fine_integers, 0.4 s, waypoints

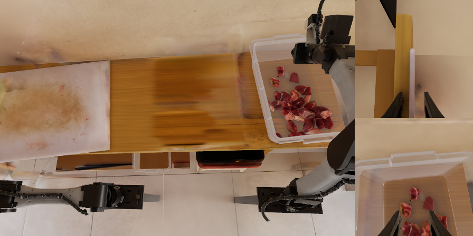R 487 -350 185, 62 1 -78, 1 -100 0, 39. L 130 931 3, 86 52 -1, -1 3 100, 29. Camera -6 22 872, 34 7 -94, 2 -100 -7
48662,-35047,18470,-29625,-176,-10360,3885,13008,93074,338,8838,16096,15732,2946

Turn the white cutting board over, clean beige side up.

48657,-35029,18483,-29699,-49,-10274,3920,13016,93120,74,8675,16226,15724,2896
